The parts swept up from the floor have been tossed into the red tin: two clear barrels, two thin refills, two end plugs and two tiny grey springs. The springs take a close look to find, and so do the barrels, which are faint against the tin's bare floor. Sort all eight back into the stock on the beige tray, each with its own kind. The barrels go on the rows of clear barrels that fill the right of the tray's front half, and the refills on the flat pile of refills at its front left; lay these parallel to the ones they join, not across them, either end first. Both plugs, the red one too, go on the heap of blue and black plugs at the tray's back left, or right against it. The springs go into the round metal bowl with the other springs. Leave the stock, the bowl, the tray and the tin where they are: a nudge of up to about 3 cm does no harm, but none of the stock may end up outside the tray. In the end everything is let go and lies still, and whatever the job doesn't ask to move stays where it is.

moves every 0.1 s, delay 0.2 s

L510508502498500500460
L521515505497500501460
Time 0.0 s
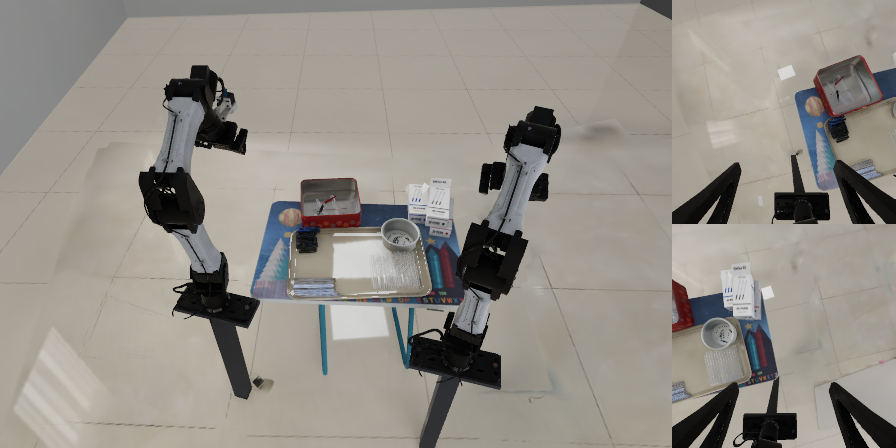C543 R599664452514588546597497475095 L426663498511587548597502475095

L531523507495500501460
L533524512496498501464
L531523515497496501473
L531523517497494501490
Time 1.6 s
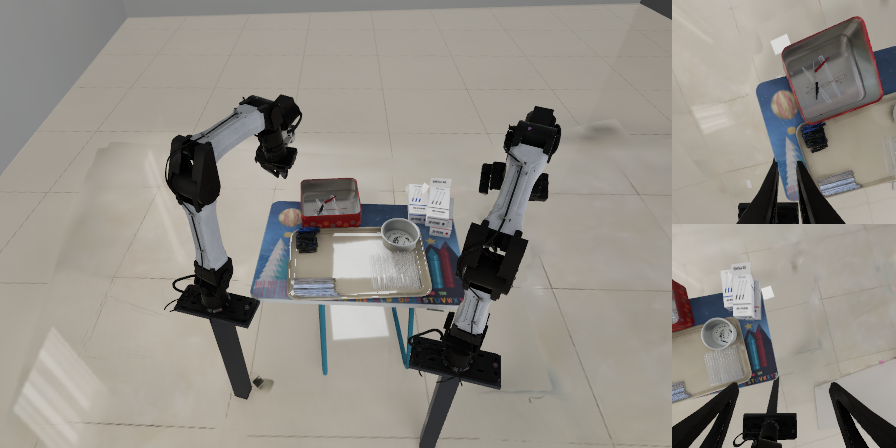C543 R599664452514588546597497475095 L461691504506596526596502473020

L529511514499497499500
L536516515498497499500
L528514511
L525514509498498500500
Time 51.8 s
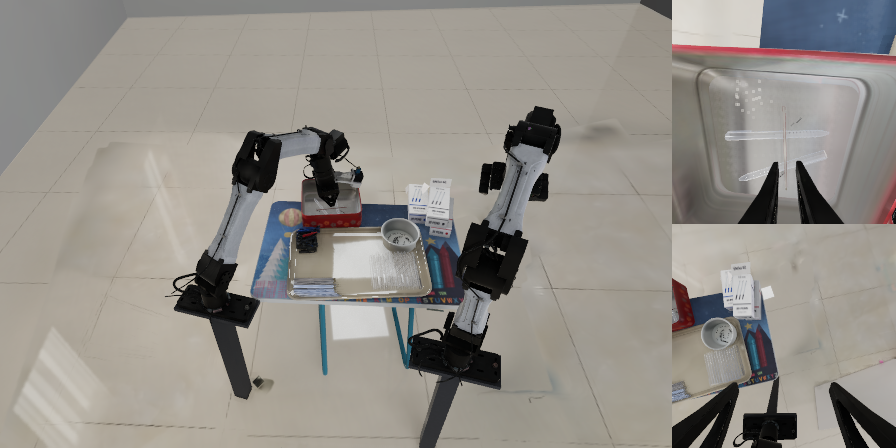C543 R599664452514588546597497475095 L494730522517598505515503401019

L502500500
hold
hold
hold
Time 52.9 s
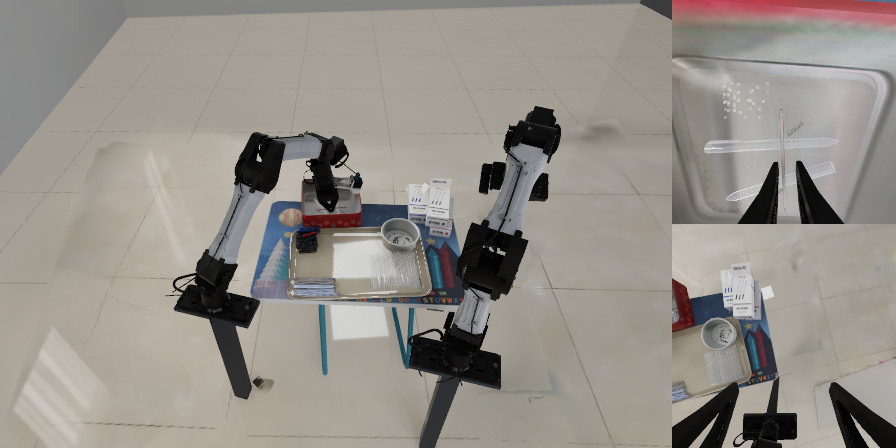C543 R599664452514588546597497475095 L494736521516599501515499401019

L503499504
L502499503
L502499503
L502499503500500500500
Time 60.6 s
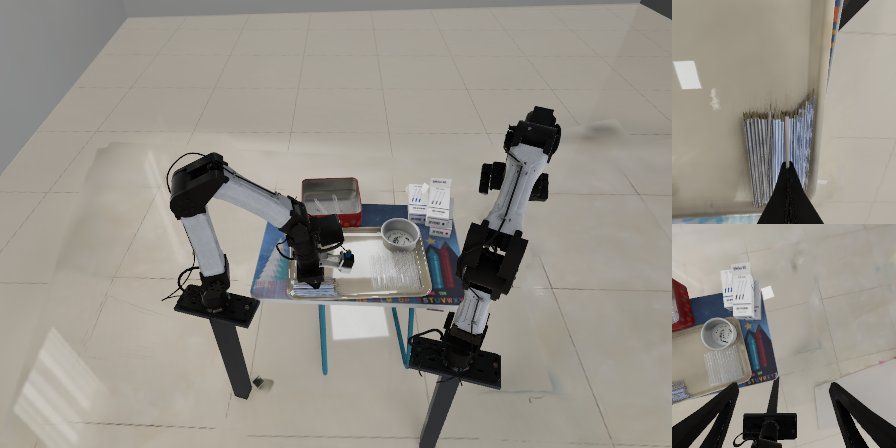C543 R599664452514588546597497475095 L485735440516599498505497400002

L504499503
L503499503
L503499503
L502499502
hold
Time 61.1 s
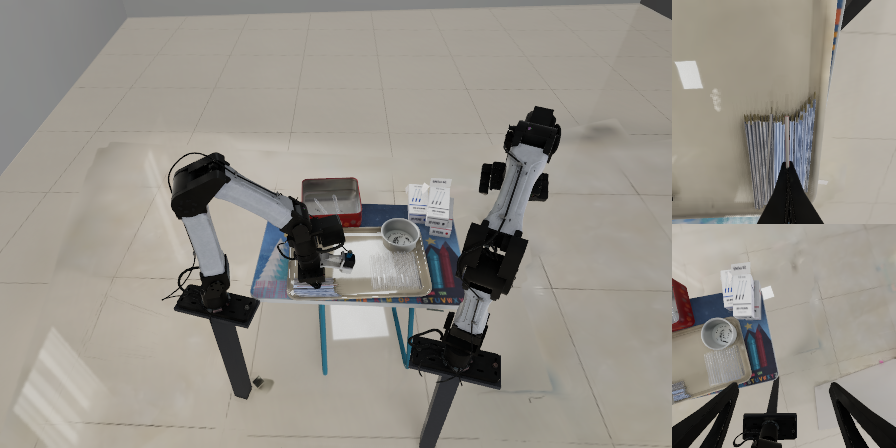C543 R599664452514588546597497475095 L486735440516599500505499400002

hold
hold
hold
L499500500499500500514
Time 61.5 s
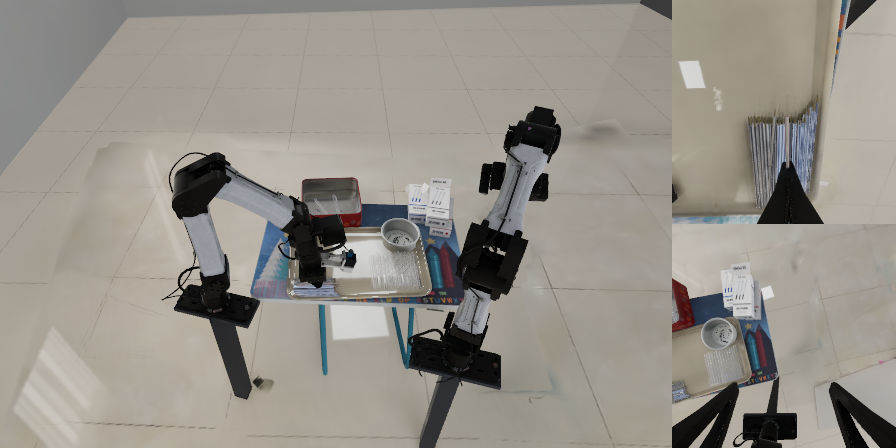C543 R599664452514588546597497475095 L486735441516599501506500400002

L499500500499500500514
L499490500500501496510
L499480500502501491500
L499464505502494491500
L498454510501487492500
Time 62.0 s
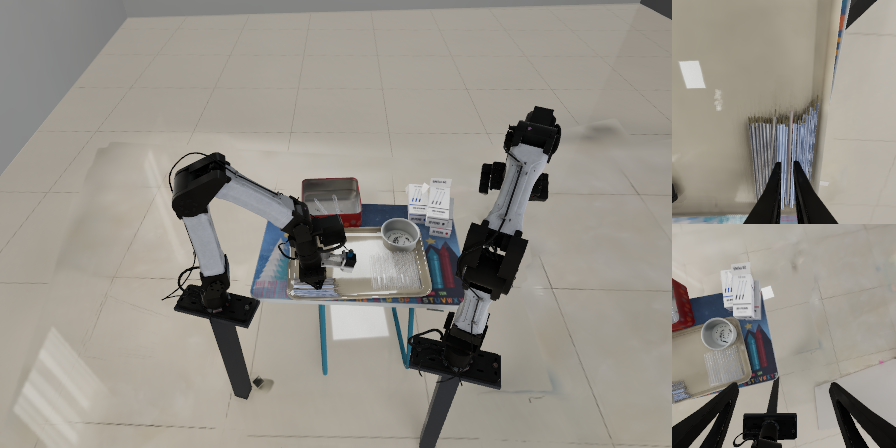C543 R599664452514588546597497475095 L486734441517599501506500400014

L498459522499480497500
L499465534498475500500
L497477541498473502512
L496486543497474503512
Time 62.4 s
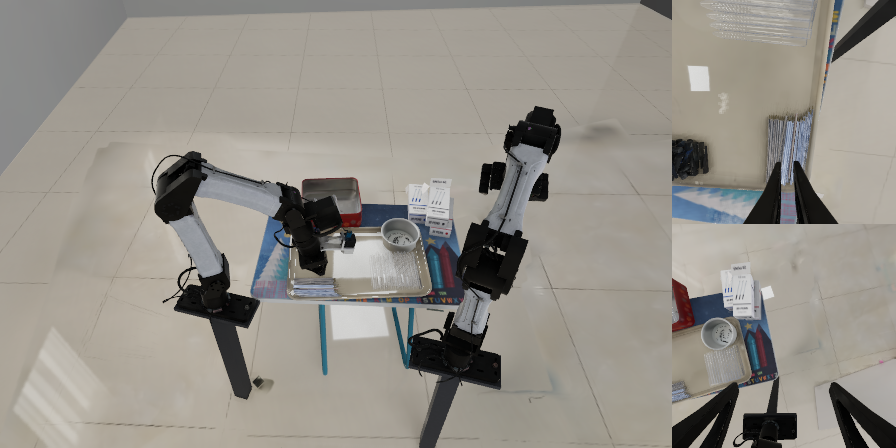C543 R599664452514588546597497475095 L489721444526596505517500402014

L495496530497481504507
L496499531497481503500
L499498534498480502500
L500497530499483501500
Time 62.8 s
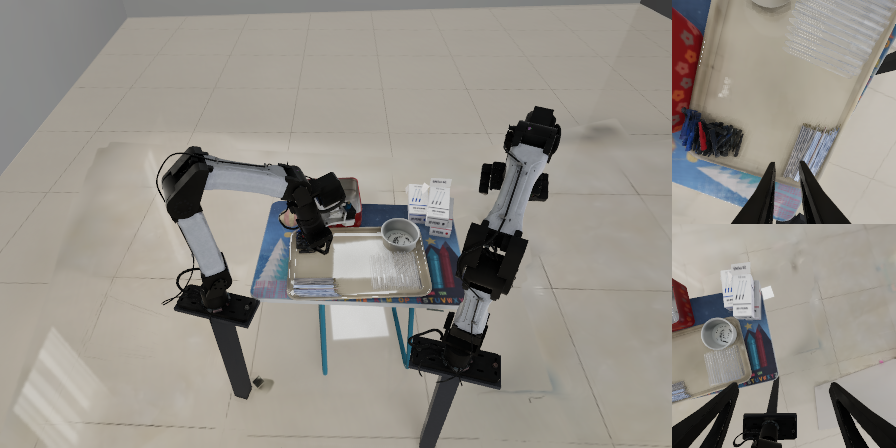C543 R599664452514588546597497475095 L490716457524597509541498409026

L501498535499482501500
L501499536499481501500
L501500532499483501500
L500501535499481501500
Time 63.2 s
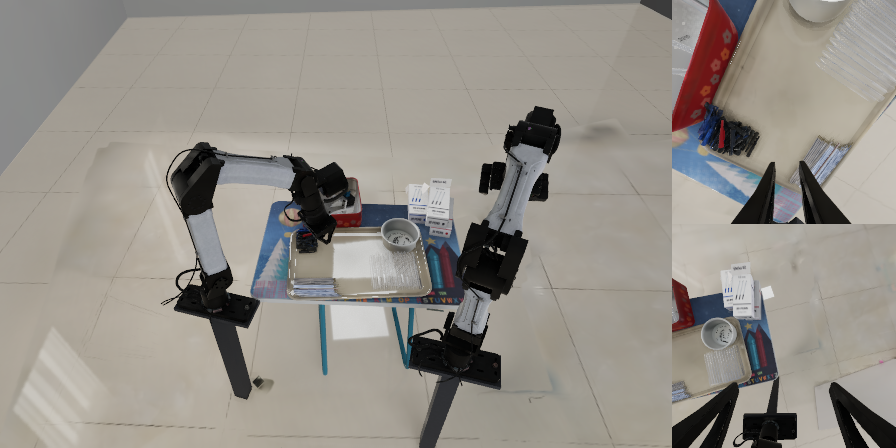C543 R599664452514588546597497475095 L491715467521597512557498418026

L500500536499480500500
L501499532499483500500
L500500536499481500500
L500501537499480501500
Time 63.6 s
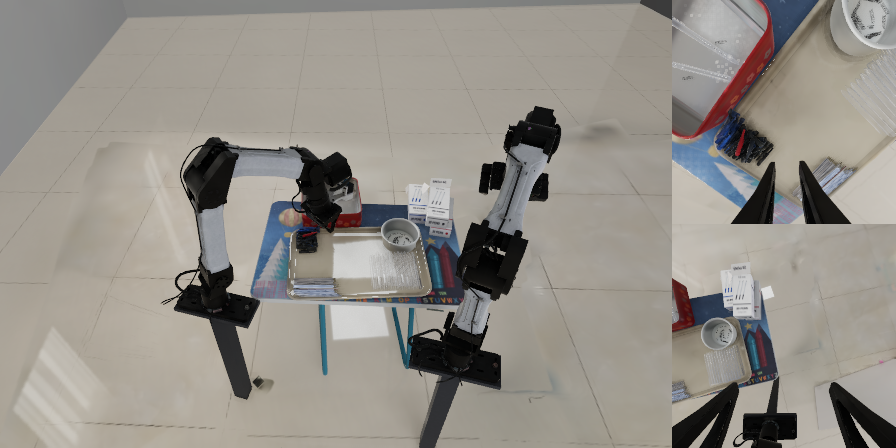C543 R599664452514588546597497475095 L493715478518597514571497430026

L500501532499483501500
L499502534499481501500
L498502535499479502500
L498501531499482502500
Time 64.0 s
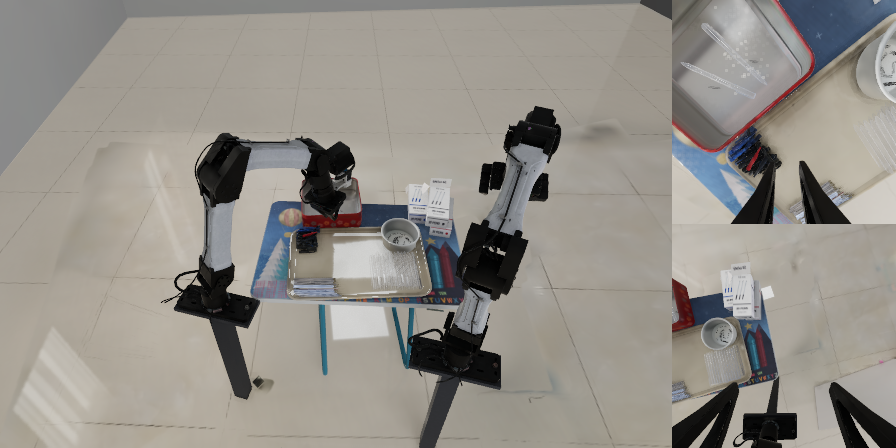C543 R599664452514588546597497475095 L495715489516597517583496444026

L497503535499480502500
L496504536498479502500
L497503531498482502500
L496506534498480502500
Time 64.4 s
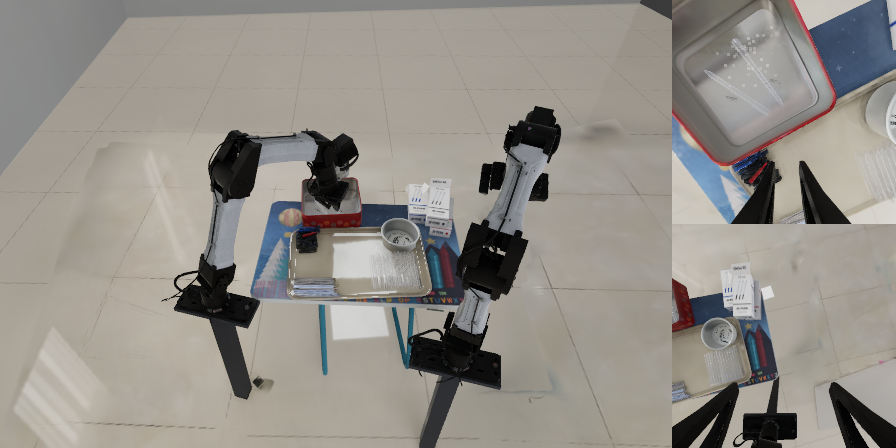C543 R599664452514588546597497475095 L497715500513597519591495460026

L495509534498479503500
L495508529498482502500
L494513531498480503500
L493517531497479503500
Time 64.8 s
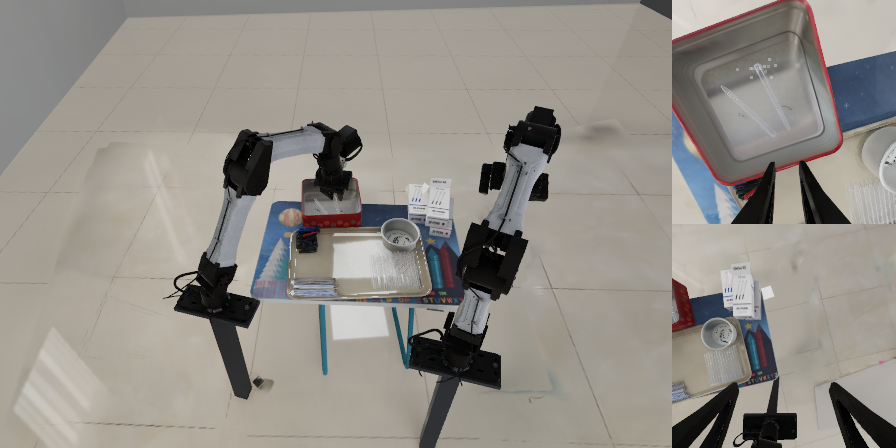C543 R599664452514588546597497475095 L500716512511597520597494478026

L495514528498482503500
L493521523498482503500
L490523516498483503500
L493522516498484503500
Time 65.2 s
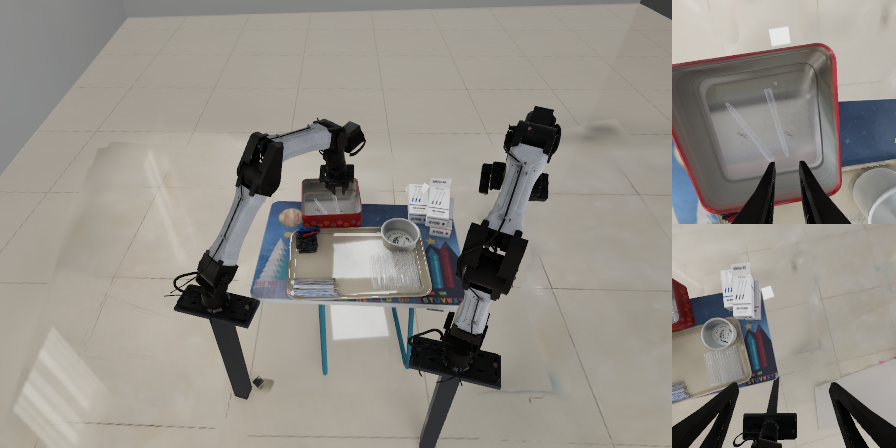C543 R599664452514588546597497475095 L501719522507597521600494495026

L493521516499485503500
L493515512499489502500
L491514506499492503500
L491512504499495503500
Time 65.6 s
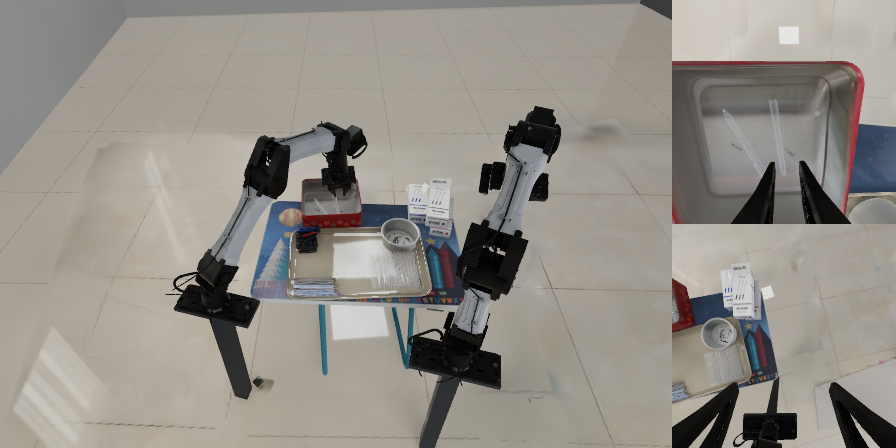C543 R599664452514588546597497475095 L502725526504598521599494509026

L492514505499496503500
L493516505499497504500
L493517506499497503500
L493515506499497503500
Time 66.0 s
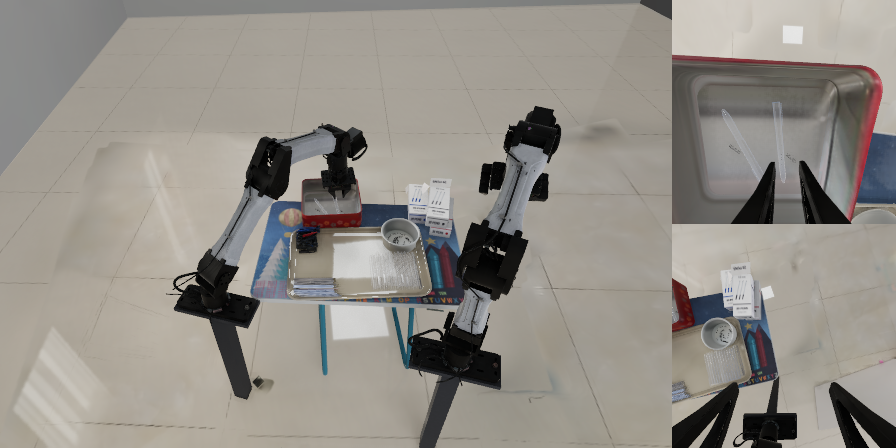C543 R599664452514588546597497475095 L501727527502598520599495513026

L493513506499497503500
L494510506500497502500
L493508505500498502500
L493506504500498502500
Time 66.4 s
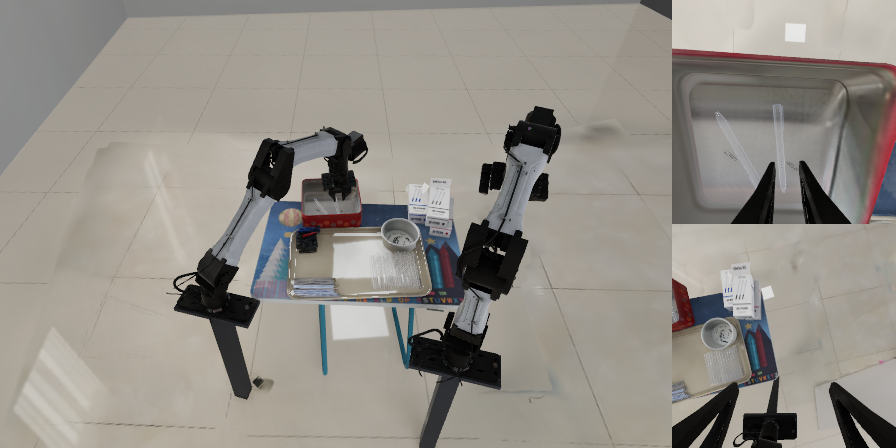C543 R599664452514588546597497475095 L501730527501598519599496515026

L493506504500498502500
L493506504500498502500
L493506503
L493506503
L495506502
L497506500
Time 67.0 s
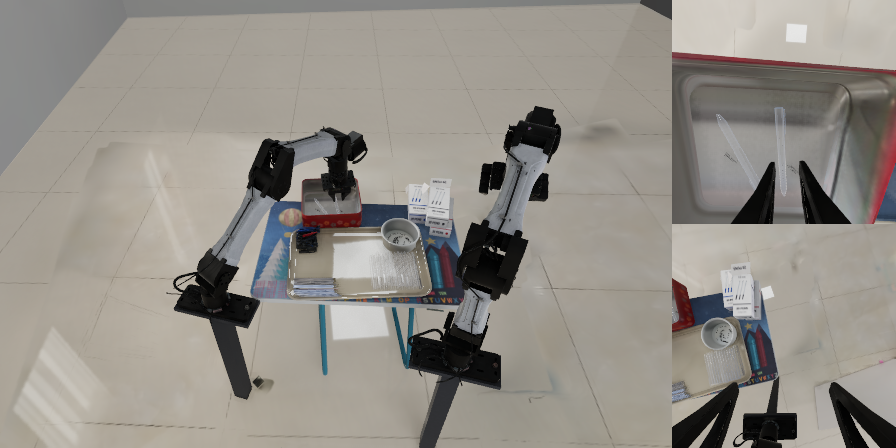C543 R599664452514588546597497475095 L500731528501598519599496516026

L499505498
L499503498
L500501498
hold
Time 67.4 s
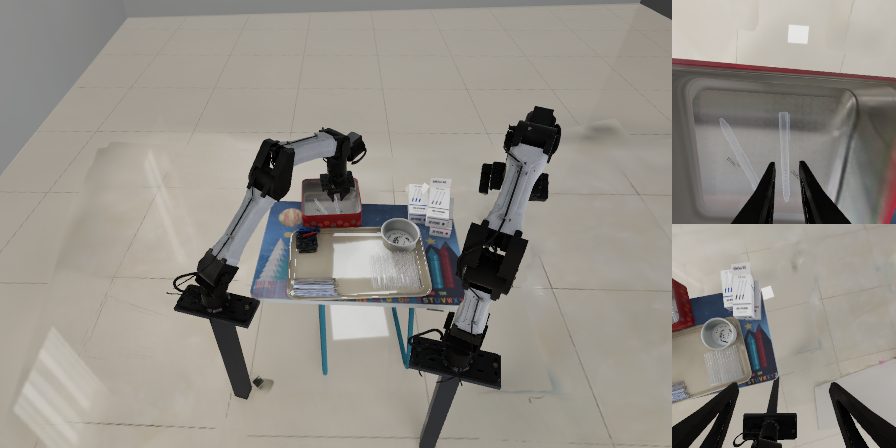C543 R599664452514588546597497475095 L499732529499598519599497517026

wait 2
L500504498499500501500
L500509497498499502500
L499513497498499502500
L499515498497499502500
L500511499
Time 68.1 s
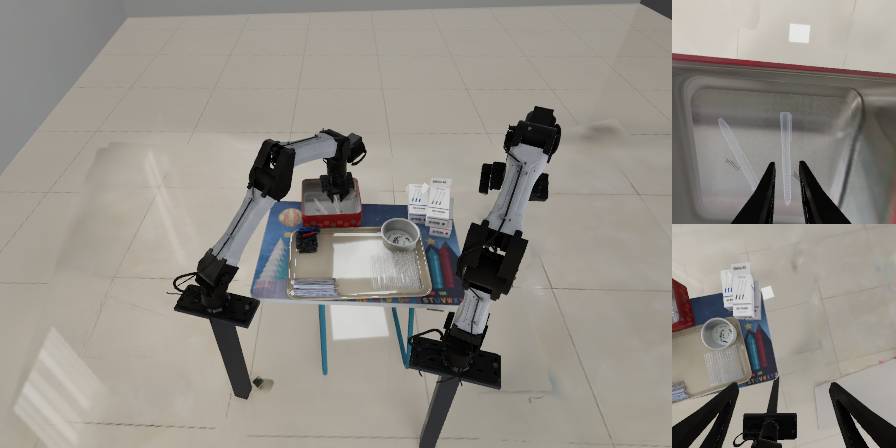C543 R599664452514588546597497475095 L499734529498598518598499518026

L501508500
L502504500499500500500
L502504500
L502504500
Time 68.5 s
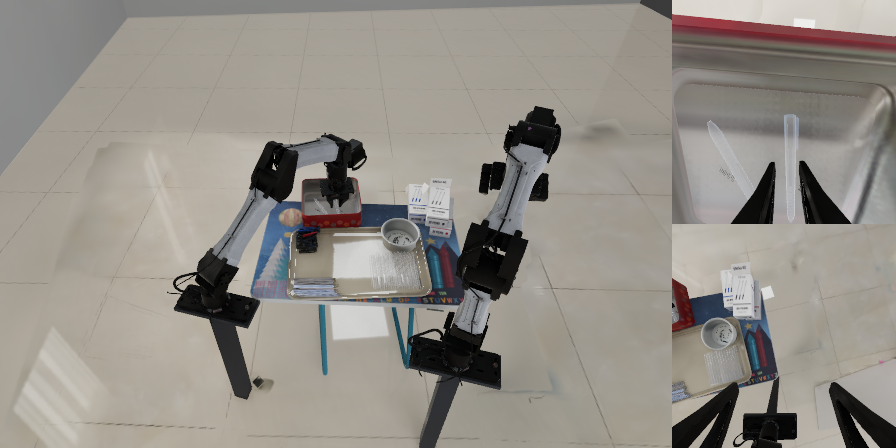C543 R599664452514588546597497475095 L498738528496599516598501518026

L503504499
L503504499
L503504499499501501500
L502504499499500501475
L502504499499500501475
L499504498499500501490
L500504498499500501492
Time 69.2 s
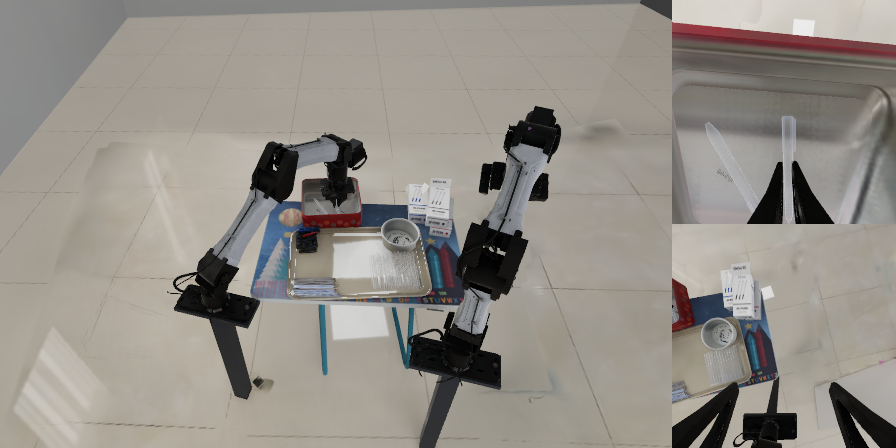C543 R599664452514588546597497475095 L499738528496599516598501518010

L500504498499500500492
L499504498499500501492
L500498498500500500492
L500493498501501499492
L500480498502501498492
L500468498504500496492
L499455498506501494492
L500442498508501493492
L502435501510501491492
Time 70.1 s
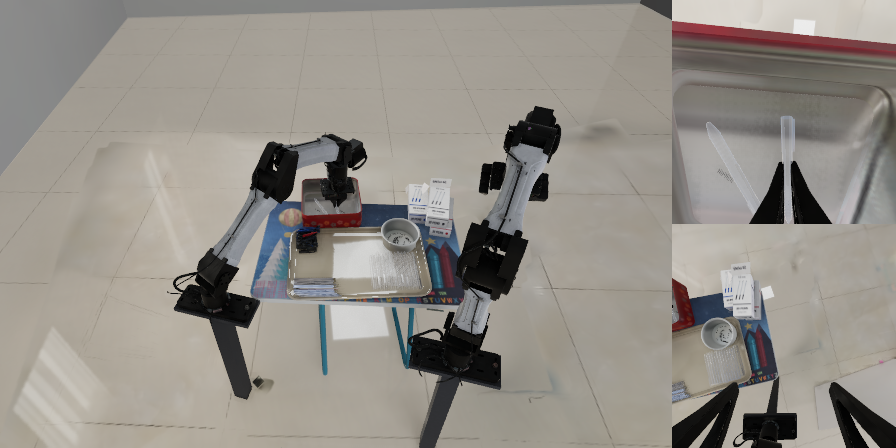C543 R599664452514588546597497475095 L498738528496599516598501519009

L505431504511501490492
L504442503509501492492
L503456502507501493492
L502465501506501495492
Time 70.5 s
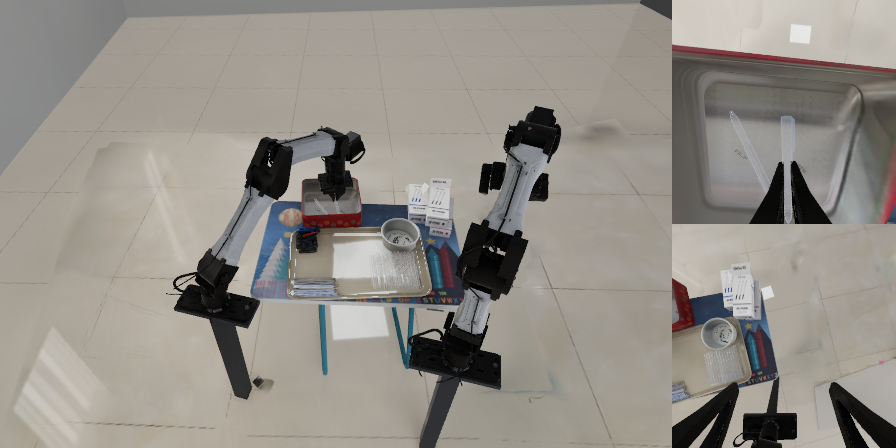C543 R599664452514588546597497475095 L498729527499598519598497519009

L502467501505501495492
L502467501505501495492
L502467501506501495492
L502468501505501495492
L502472502505500496492
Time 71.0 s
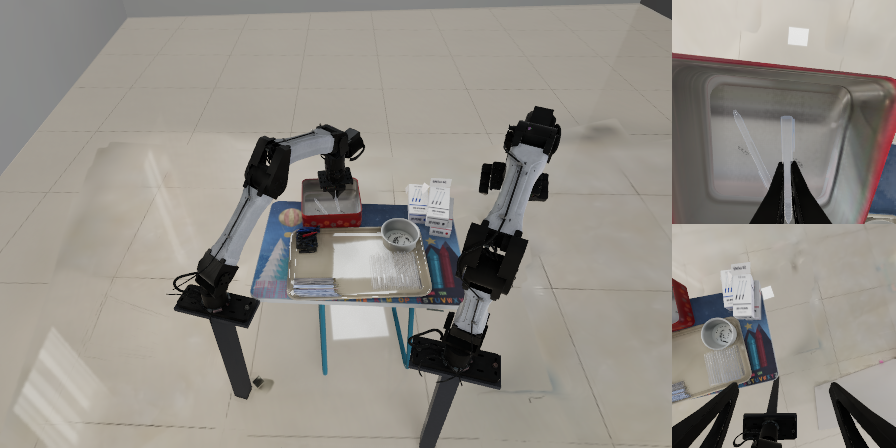C543 R599664452514588546597497475095 L498727527500598521598496519009

L503482502503500497492
L502493501
L502499501
L502500501
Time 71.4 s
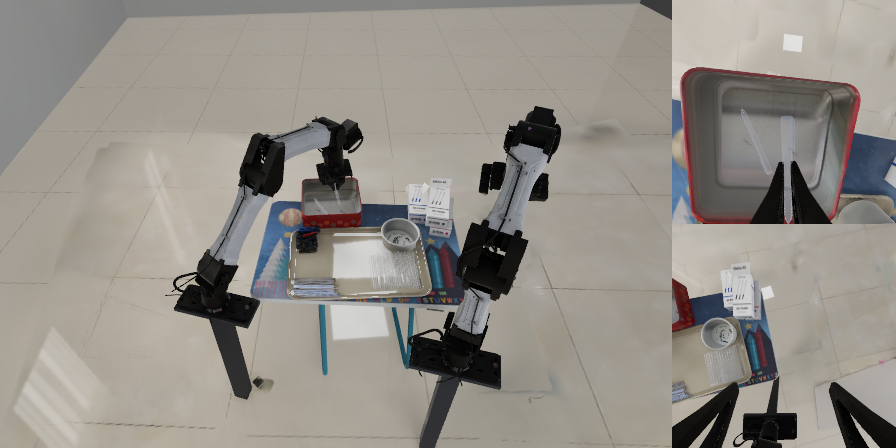C543 R599664452514588546597497475095 L498719528503597525598492518009

L502501501
L501503500
L501504500
L501504500
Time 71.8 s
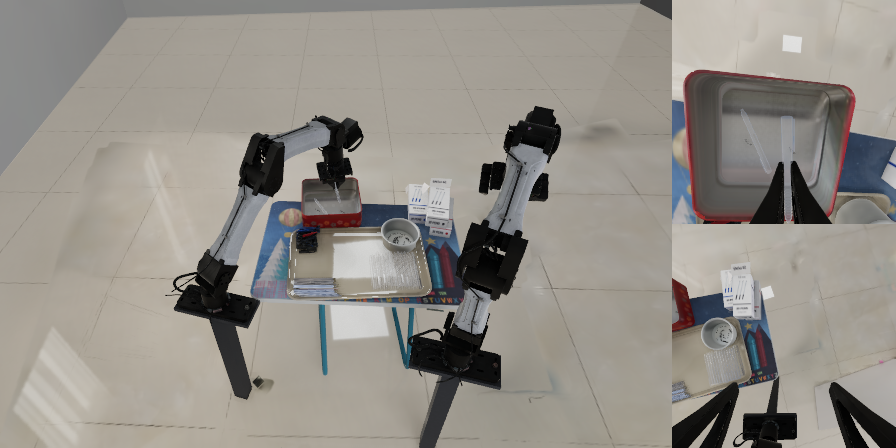C543 R599664452514588546597497475095 L498718528504597525598491518009

L501503500
L500504500
L500505499
L500505499
L500505499
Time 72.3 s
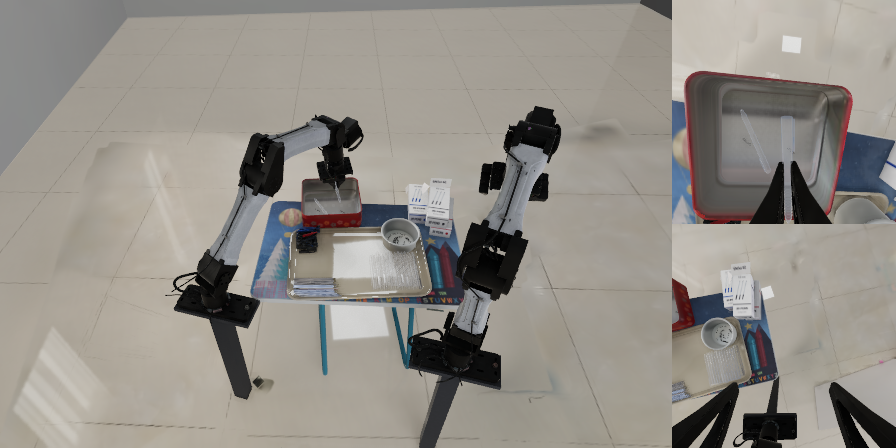C543 R599664452514588546597497475095 L499718528504597526598491518009

L500493499501501499492
L500480499503501498492
L505464491505502496492
L510447483507502495492
L518447473506502495492
L522451466505502496492
L521464463502500498492
L510478474
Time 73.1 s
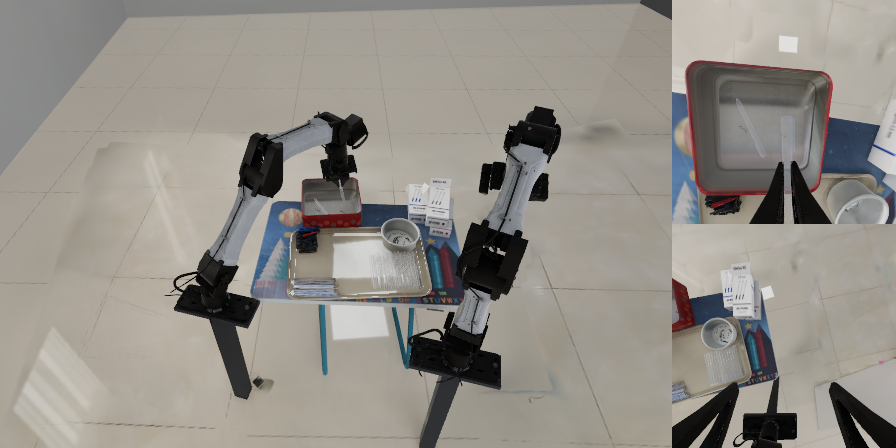C543 R599664452514588546597497475095 L504711522507596527598489514009

L507484476500498501492
L509487474
L513488469501498501492
L510488476
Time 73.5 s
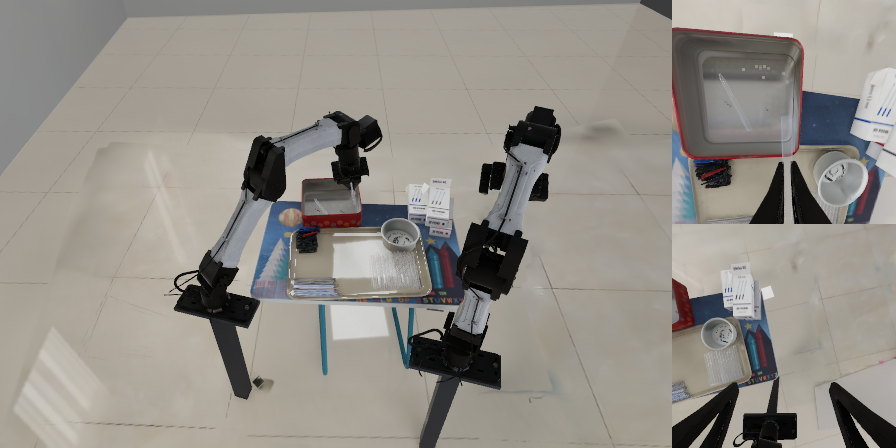C543 R599664452514588546597497475095 L511707511509597525599488511009

L512487474
L512487475502497500492
L515486472502497500492
L510487481502497499492
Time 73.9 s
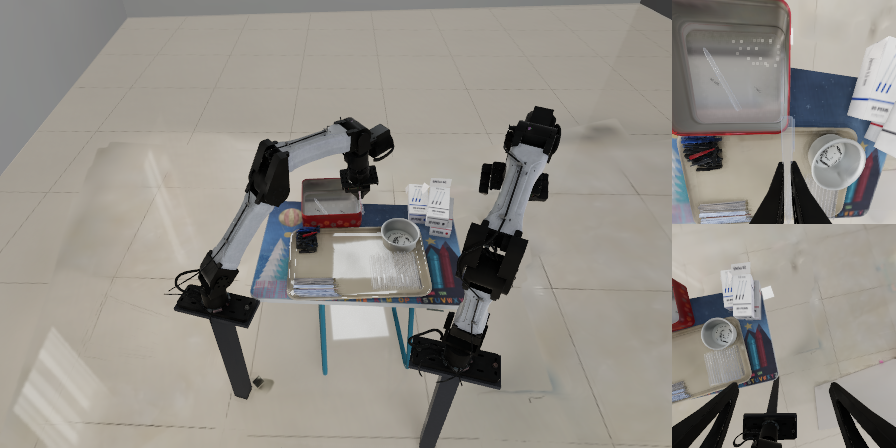C543 R599664452514588546597497475095 L517707501508597523599490510009

L511494476
L511501474500498501492
L514501470
L510500479
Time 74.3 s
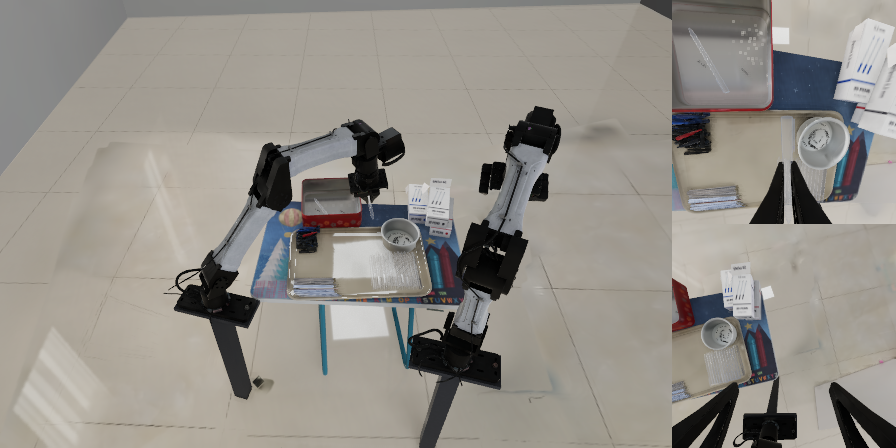C543 R599664452514588546597497475095 L523703492510597523599487509009

L513500477502498500492
L513502476502498500492
L516503472502498500492
L512503481
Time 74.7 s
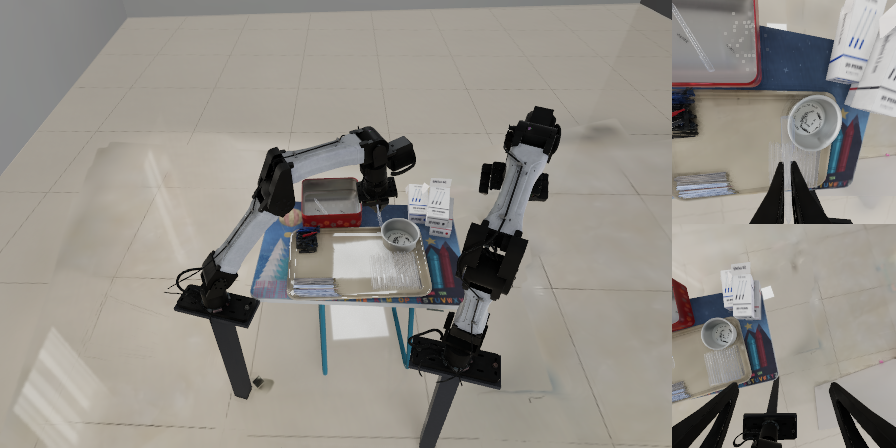C543 R599664452514588546597497475095 L529703482512597522599486507009

L514503478502498499492
L514502477501498498492
L518501473502498497492
L514501482502497498492
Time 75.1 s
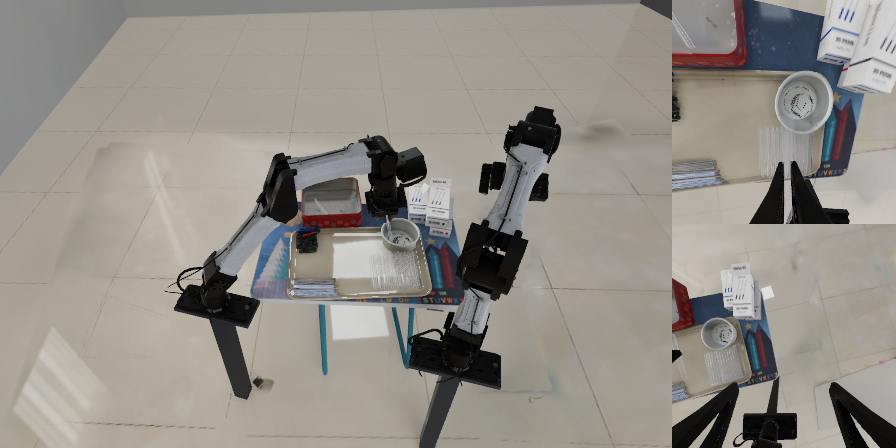C543 R599664452514588546597497475095 L535703472514597522599484506009

L516507479502498498492
L516512479501498499492
L519516476501498499492
L516528484500498502492
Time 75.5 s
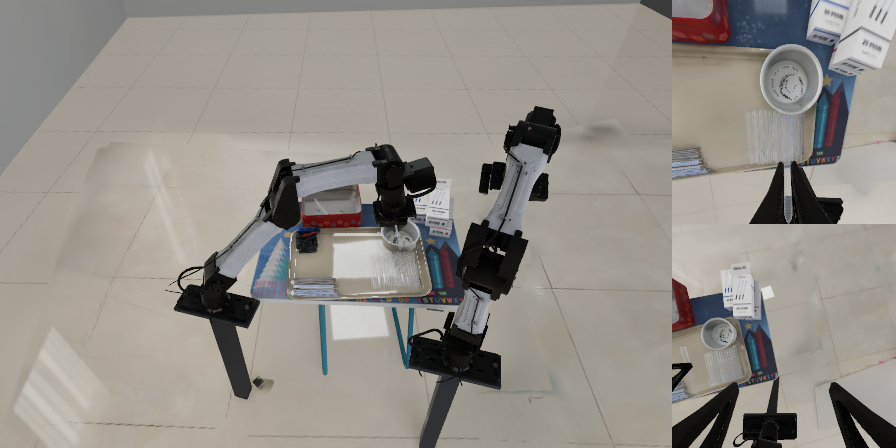C543 R599664452514588546597497475095 L540703462517596521598481505009

L512537490500499505492
L506542499500498507492
L504531504500498505492
L503526506500498504492
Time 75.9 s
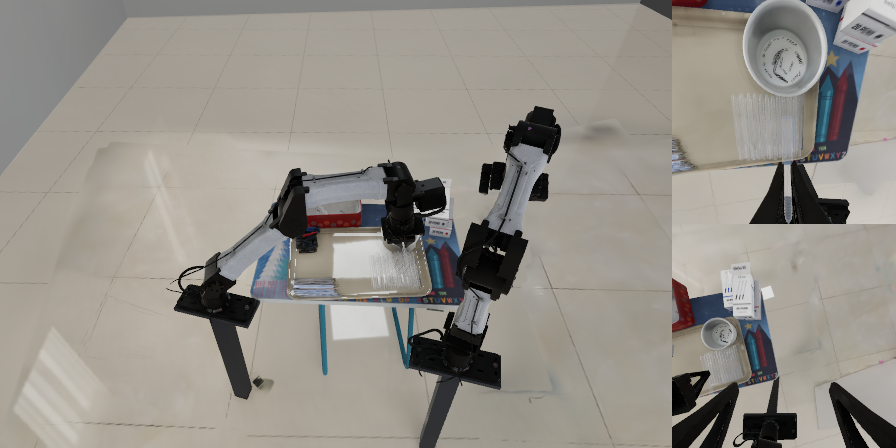C543 R599664452514588546597497475095 L544712454514597519599485504009

L503520506500499503492
L502519506500499503492
L500521505500499504492
L499520505500499504492
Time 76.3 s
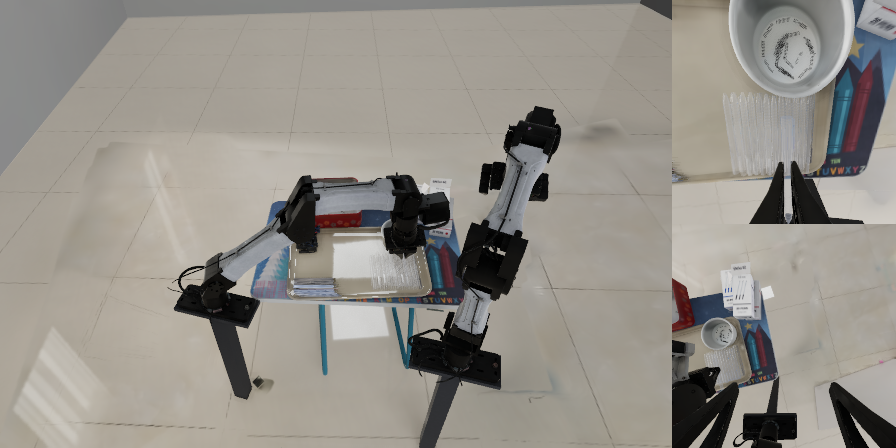C543 R599664452514588546597497475095 L545721454508598518599491504009

L499514505
L499510505
L500509505500499501492
L499512505500499502492
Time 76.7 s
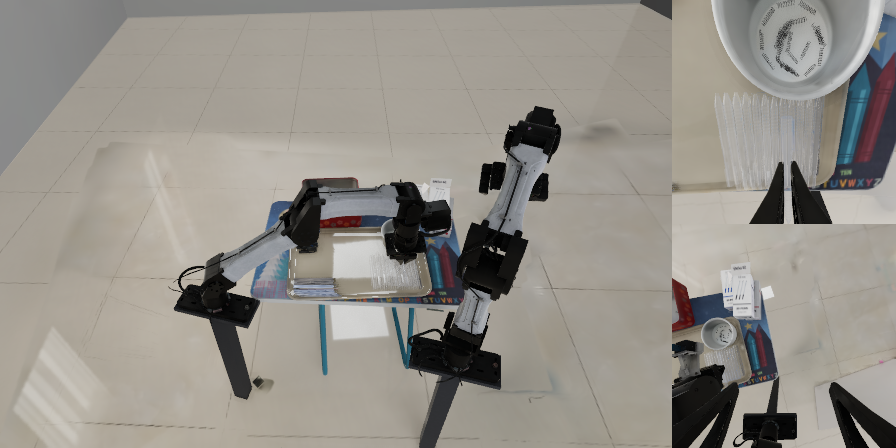C543 R599664452514588546597497475095 L545726454505598518600494504009

L498514505500499503492
L498516505500499503492
L498512505
L499507505
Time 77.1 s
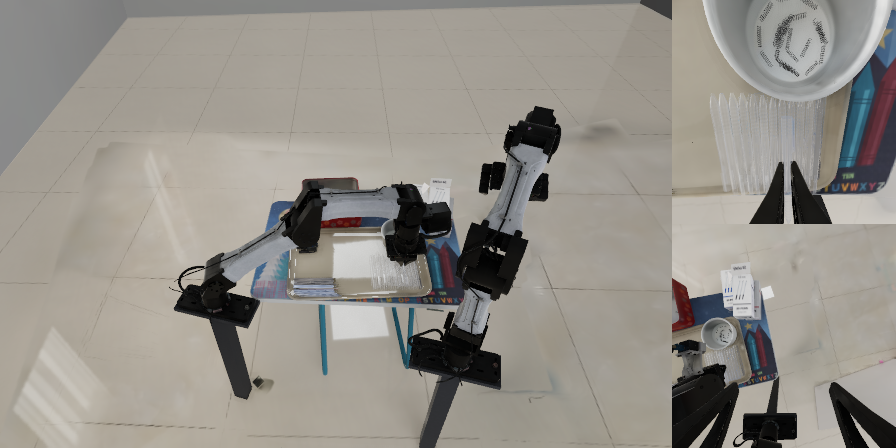C543 R599664452514588546597497475095 L545728454504598517600495504009

L498505505
L498505505
L498505505
L497505505
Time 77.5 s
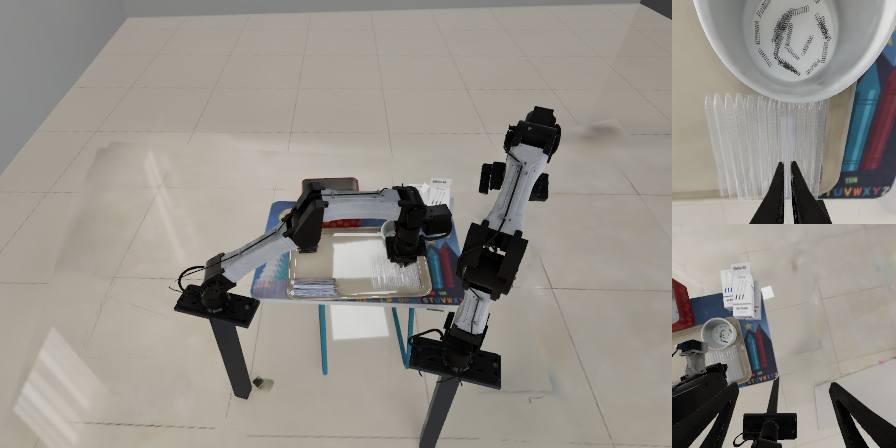C543 R599664452514588546597497475095 L545729454504598517600495504009

L498505504
L498504504
L498504502
L498503501
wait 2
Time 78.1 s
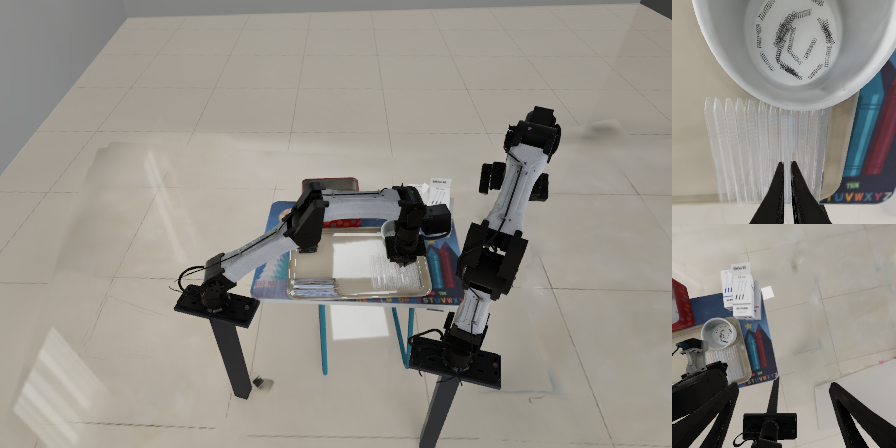C543 R599664452514588546597497475095 L545730455503598517600496505009

hold
L499500500500500501514
L499499500500500501512
L500489500501500498510
L500479500501500496500
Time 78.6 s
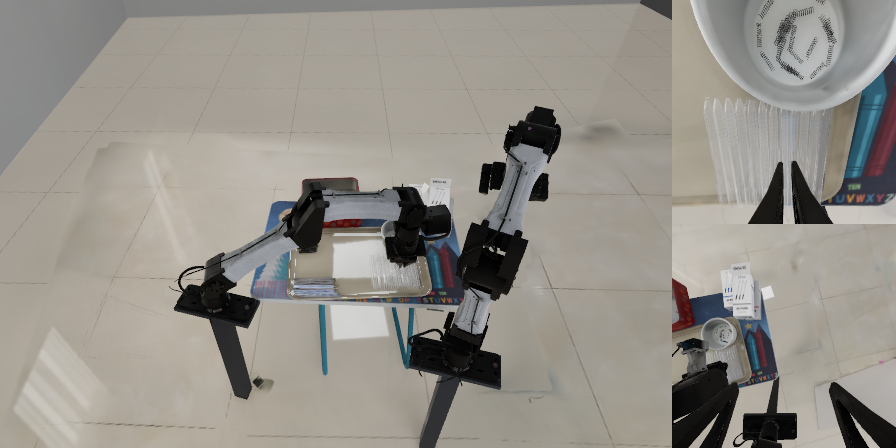C543 R599664452514588546597497475095 L545731455503598517600496505015

L495462506502498494500
L490445512502496492500
L483442523501494493500
L477444531501493495500
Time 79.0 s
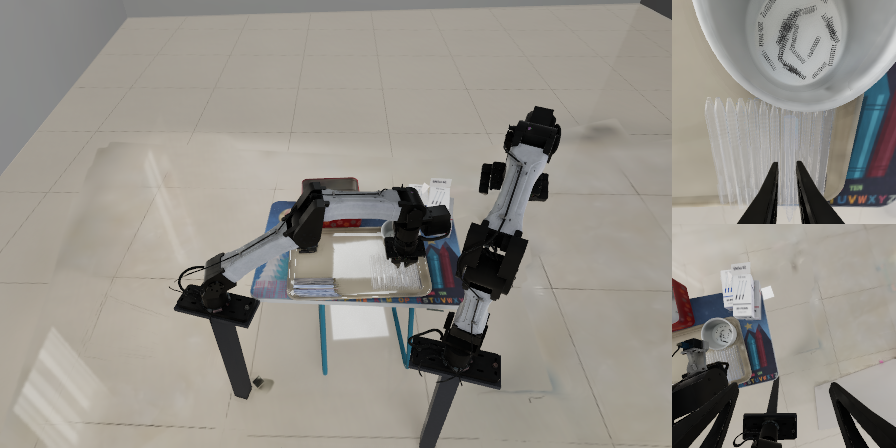C543 R599664452514588546597497475095 L544730456502598517600497505020

L471456533500493499500
L466471532499494503506
L464480529498496505506
L465482528497497505500
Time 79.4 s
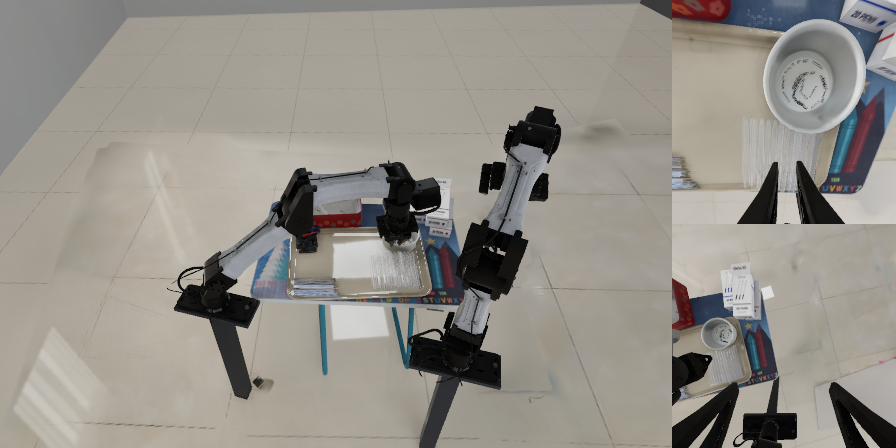C543 R599664452514588546597497475095 L539718466505598518599493514021

L466479528498497502500
L467477529498497499500
L468476527499497497500
L474475529500497494500
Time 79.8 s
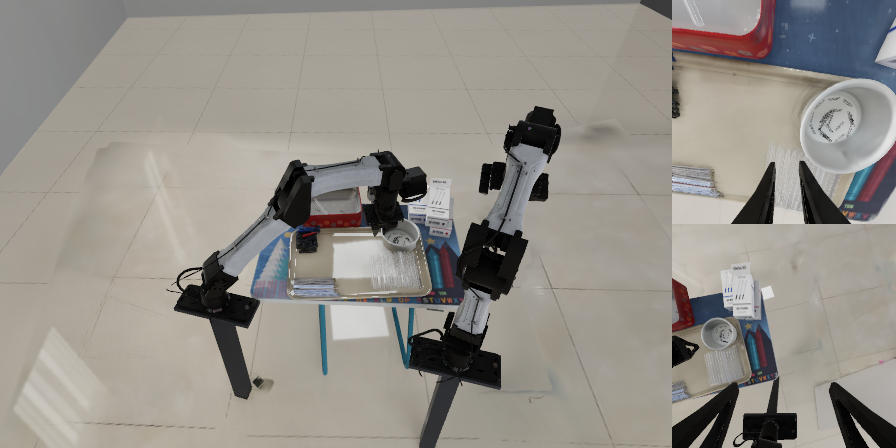C543 R599664452514588546597497475095 L528720477495599516598502521025

L477476530501497493500
L478479530501497492500
L477480531501497493500
L477480531501497492500
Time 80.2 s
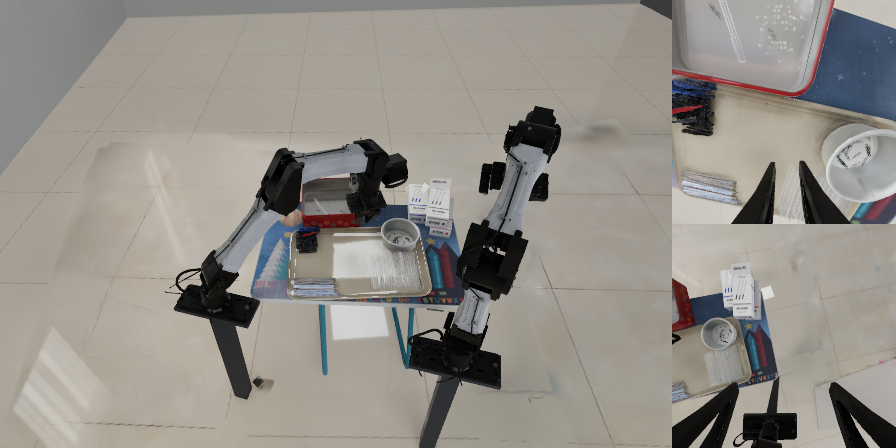C543 R599664452514588546597497475095 L517718488492599514596504527025

L478480531501497492500
L477480530502497492500
L478480531502497493500
L478481530502497493500
